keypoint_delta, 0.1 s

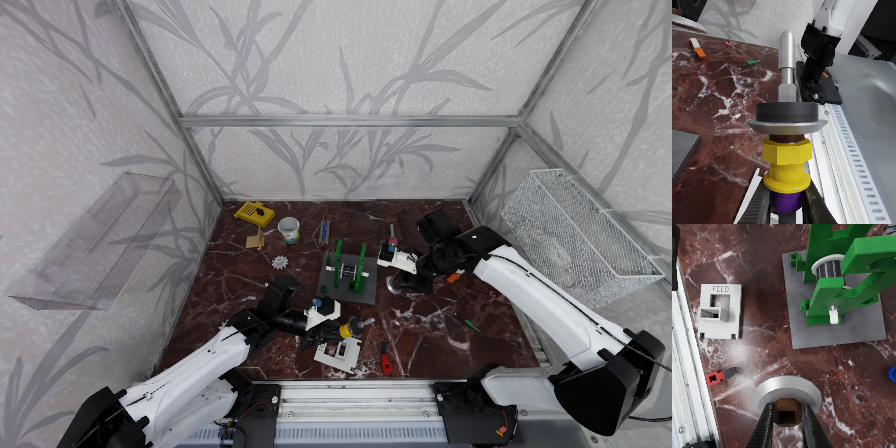R 168 592 290, -48 88 7, 27 7 96, 21. L 10 643 177, 92 37 -11, -4 -20 -98, 22. Camera 800, 0 77 64, 100 0 0

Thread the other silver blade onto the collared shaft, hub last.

R495478454464467477446471456 L500500500500502511500498489
